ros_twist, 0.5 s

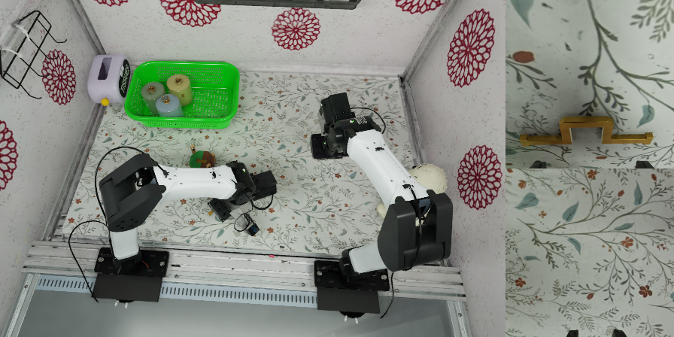R 319 -216 150, 38 7 -92, 16 -99 -1, 22. L 180 57 42, 22 25 -94, -72 69 2, 57. Camera -164 -44 912, 48 3 -88, 6 -100 0

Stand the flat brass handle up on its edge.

right_twist: {linear: {x: 0.000, y: 0.000, z: 0.000}, angular: {x: 0.00, y: 0.00, z: 0.00}}
right_gripper: {position: 0.022}
left_twist: {linear: {x: -0.001, y: 0.001, z: -0.026}, angular: {x: 0.00, y: -0.01, z: 0.00}}
left_gripper: {position: 0.056}
